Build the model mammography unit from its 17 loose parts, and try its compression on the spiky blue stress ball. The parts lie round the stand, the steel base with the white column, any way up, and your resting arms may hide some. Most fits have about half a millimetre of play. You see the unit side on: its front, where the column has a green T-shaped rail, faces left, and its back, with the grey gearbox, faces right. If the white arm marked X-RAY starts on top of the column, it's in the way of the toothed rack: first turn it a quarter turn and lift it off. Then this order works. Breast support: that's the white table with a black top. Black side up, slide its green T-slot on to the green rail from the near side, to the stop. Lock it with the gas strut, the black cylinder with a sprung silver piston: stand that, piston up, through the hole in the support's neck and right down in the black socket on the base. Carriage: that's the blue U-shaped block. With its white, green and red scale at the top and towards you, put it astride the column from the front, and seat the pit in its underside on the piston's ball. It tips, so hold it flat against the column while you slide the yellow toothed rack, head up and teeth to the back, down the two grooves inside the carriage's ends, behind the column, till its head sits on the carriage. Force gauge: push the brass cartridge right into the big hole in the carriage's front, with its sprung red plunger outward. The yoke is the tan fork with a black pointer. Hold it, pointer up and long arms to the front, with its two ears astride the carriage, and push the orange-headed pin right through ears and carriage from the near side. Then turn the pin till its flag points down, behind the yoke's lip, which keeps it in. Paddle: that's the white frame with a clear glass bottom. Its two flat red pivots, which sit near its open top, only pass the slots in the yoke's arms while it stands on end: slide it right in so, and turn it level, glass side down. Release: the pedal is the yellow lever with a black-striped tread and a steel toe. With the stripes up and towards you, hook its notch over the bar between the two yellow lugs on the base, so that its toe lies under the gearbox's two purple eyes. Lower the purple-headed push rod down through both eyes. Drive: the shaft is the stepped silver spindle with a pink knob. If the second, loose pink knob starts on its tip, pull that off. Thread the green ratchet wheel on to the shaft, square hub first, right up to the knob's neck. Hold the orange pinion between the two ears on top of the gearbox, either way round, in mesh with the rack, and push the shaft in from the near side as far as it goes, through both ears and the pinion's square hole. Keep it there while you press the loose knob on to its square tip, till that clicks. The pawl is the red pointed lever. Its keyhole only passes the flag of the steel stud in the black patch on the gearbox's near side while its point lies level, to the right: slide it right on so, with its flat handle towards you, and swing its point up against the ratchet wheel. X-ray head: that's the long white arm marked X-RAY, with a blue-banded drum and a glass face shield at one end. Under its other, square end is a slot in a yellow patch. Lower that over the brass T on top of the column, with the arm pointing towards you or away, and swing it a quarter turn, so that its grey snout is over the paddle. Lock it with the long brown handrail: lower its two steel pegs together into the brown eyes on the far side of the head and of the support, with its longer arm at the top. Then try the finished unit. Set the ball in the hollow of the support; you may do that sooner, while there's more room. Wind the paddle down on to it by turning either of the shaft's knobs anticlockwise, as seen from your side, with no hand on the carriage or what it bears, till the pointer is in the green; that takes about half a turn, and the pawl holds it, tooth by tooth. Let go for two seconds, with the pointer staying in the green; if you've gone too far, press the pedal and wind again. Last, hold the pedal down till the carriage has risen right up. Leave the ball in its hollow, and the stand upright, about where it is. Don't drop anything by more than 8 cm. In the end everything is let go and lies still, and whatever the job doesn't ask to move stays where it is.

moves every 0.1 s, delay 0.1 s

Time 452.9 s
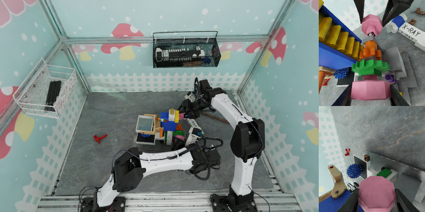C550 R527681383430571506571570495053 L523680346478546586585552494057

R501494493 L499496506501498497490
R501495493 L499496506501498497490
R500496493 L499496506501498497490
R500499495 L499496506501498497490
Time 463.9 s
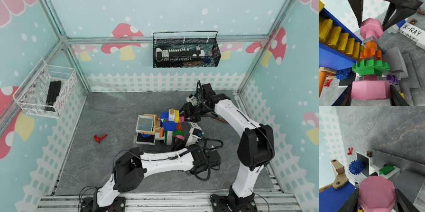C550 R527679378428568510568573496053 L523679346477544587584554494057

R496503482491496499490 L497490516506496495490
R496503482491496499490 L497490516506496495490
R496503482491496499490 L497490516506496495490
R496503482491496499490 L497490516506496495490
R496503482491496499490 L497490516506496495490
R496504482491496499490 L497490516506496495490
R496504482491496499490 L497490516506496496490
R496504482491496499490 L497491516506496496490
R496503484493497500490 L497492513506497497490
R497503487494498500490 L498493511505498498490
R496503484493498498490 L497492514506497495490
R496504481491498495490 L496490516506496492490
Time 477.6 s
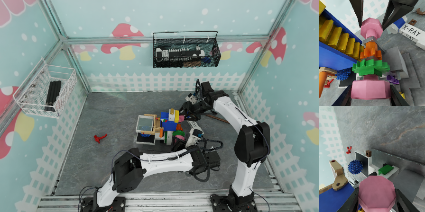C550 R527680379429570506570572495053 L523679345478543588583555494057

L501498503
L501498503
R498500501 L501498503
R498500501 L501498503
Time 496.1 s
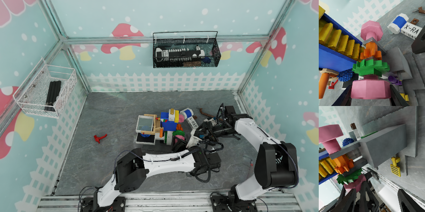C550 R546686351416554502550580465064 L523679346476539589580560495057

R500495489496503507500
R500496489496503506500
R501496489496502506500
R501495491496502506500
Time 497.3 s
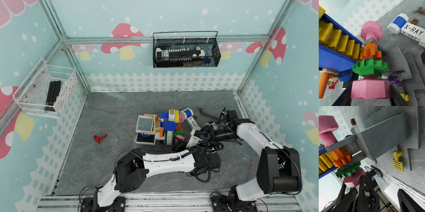C550 R546686347412548503543581460064 L523679346476539589580560495057

hold
hold
hold
hold
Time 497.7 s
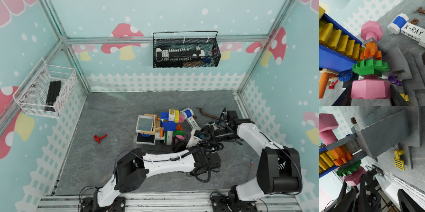C550 R546685346412547502542581459064 L523679346476539589580560495057

hold
hold
L500500502500500499514
L500500502500500499512
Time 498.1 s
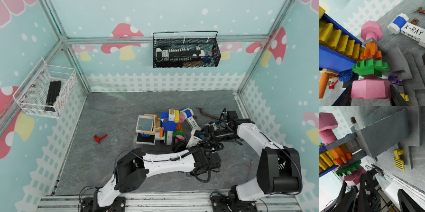C550 R546685346412547502543581459064 L523679346476539589580560495057

L499500501500500500510
L502504494
L503504492497502500500
L502503492497502500500
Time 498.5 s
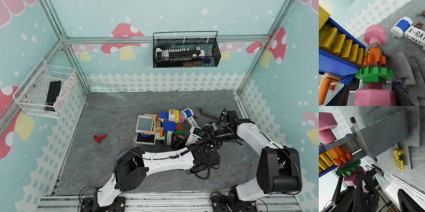C550 R546685346412547502543581459064 L522678348475537589580559498068

L502503493497501500500
L501503494
L500503495
L500503495
L501503497
L501503498
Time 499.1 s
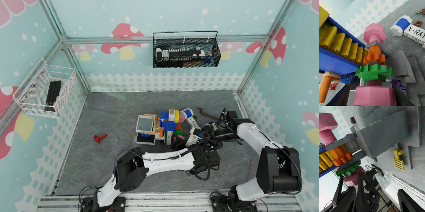C550 R546685346412547502543581459064 L522679347475537589579561497068

L501502499
hold
L502500500
L502499500
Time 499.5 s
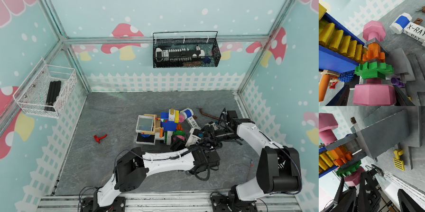C550 R546685346412547502543581459064 L522679347474539588580560496068

L502499500
L502499501
L502499501
hold
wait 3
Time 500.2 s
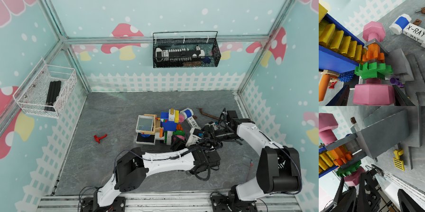C550 R546685346412547502543581459064 L522679347475539588580559497068

hold
R505505505507499496500 L504495487
R509509510515498492500 L507489474
R513512513520497489500 L493492467497498498500
R514514514523496488500 L473499465494494497500
R510511509519497490500 L465503477494493499500
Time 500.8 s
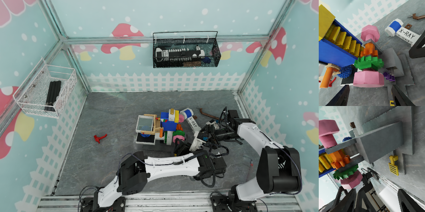C550 R548688349415553506548582468064 L526677339478540589583556495068

R509511507518497491500 L456502487493490496462
R508510506517497491500 L452502491493489493462
R509510507518497491500 L447506492492488491480
R507507505515498493500 L460504495494490492500
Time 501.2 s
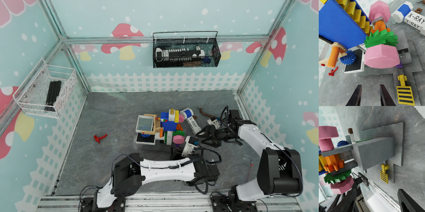C550 R551691352420558512556581483064 L515680334473546584584554498031

R506508505515498493500 L463507495495490491500
R506509507517498492500 L463511494494490490500
R507511508518498491500 L454516492493489490500
R507511510520498491500 L452514493492488487500
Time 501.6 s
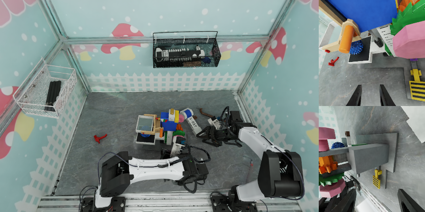C550 R553694354424562518562578494064 L503683332468553579588548503030

R507510512521498491500 L453514494492488486500
R507510513522498491500 L455515494492488486500
R507509514522498491500 L456515496492488487500
R507508515522498491500 L455515498492488487500
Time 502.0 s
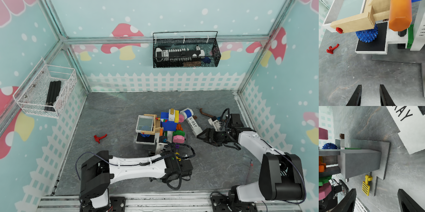C550 R555698356428564527568573506064 L488687331467562571592538510030

R507507515522498491500 L456513500492489487500
R506505515523498491500 L456512502491490488500
R506504514523498491500 L457512504491491489500
R506503514523498490500 L457513505490492490500
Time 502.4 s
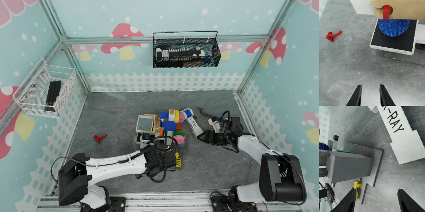C550 R557702359433565536573566519064 L473690332466572561594526521030

R506501514524499490500 L458514506489493491500
R506501514524499490500 L460514506489494492500
R506500514524499491500 L461514507489495492500
R504496512519499493500 L475512502491499495500
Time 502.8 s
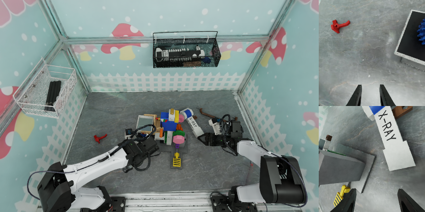C550 R559705361438563546578555530064 L458692336466580550593519533030

R503495512519499493500 L476512504491500494500
R503496513520500492500 L474513507491500493500
R503500511521500491500 L464515511490496492500
R501498509517499493500 L477511506492500494500
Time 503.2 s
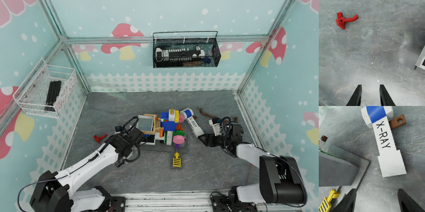C550 R561706364442560555581545537064 L447695338468586540591516539030

R501498511518499493500 L481510509493502493500
R501499513519499493500 L479510512492501491500
R501504511520499492500 L468511517491497490500
R500501508516500494500 L480508513494500492500
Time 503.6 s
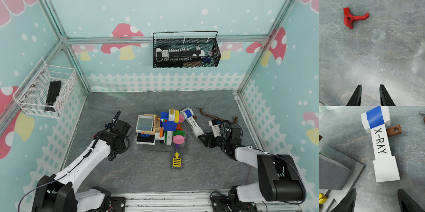C550 R562708366446556562584534543064 L437698342471591530588514545030

R500497510518500493500 L485504518496502491500
R500496512520500493500 L483502522496501490500
R500501512521499492500 L473503528494497489500
R500499508517500494500 L481502521497499491500
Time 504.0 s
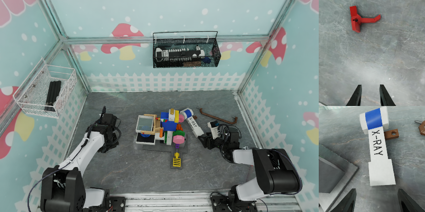C550 R563711368449552568586523546064 L428701347477595520586511549030

R499494509519500493500 L483503519496500491500
R499491510522500493500 L481503519495499490500
R499496508522500492500 L476504523494497490500
R499495506518500494500 L481505515495498492500
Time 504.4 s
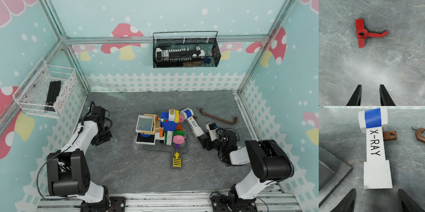C550 R563715370452547574586512549064 L419702355483598514584507554030

R499485506516500496500 L488505509495499492500
R498480506514500498500 L491504506495499492500
R498484502510500499500 L489505507495498493500
R498490499507500500500 L490505505495498494500
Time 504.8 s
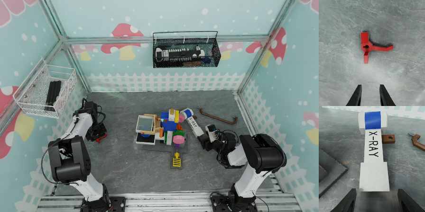C550 R563715372454542578587504550064 L413703360489599509582504558030

R497493497505499500500 L493504503496499494500
R498495498504500500500 L495503501496500495500
R498496500 L495502500496500495500
R499498500 L496502500497499495500
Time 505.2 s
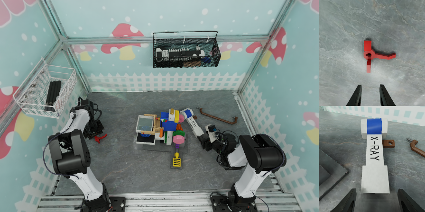C550 R563713371453538580587501550064 L410705362492600505580503559030

L496503500497499495500
L496503500497499496500
R501502499 L498502499497500497500
R500502499 L500501498498500497500
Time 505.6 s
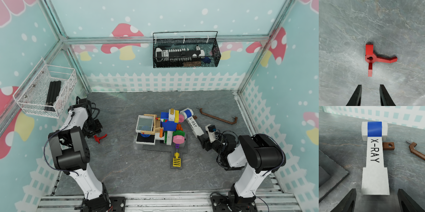C550 R563712372454537581587500550064 L408705364494600503579503561030

L502501496499500497500
L502501496
L501501496
L501501496
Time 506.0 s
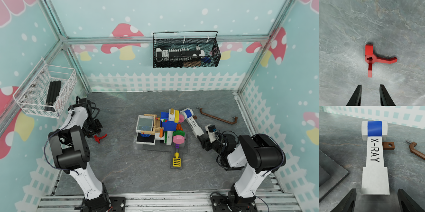C550 R563712372454537581587500550064 L408705364495600503579503561030

L501501496
L501501497
L502501498
L501501498
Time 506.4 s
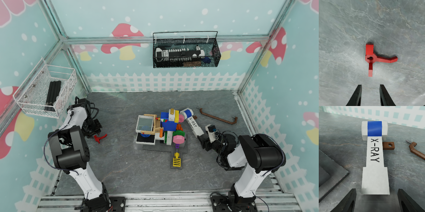C550 R563712372454537581587500550064 L408705364496600502579502561030

L500500498
L500501498
hold
L500512498500501500500
L501521498500502500500
L500526499
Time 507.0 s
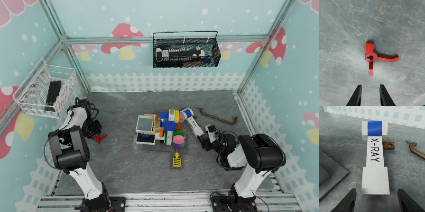C550 R563712372454537580587500550064 L408707362497600501580502560030

L499518504503502501500
L497516508504501501500
L497515509504501501500
L497515508503501501500
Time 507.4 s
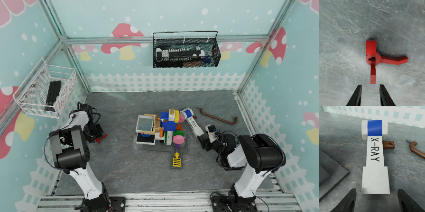C550 R563712371454537580587500550064 L409713360497600500581502559030

L498515507
L498513506
L498512506
L498512506
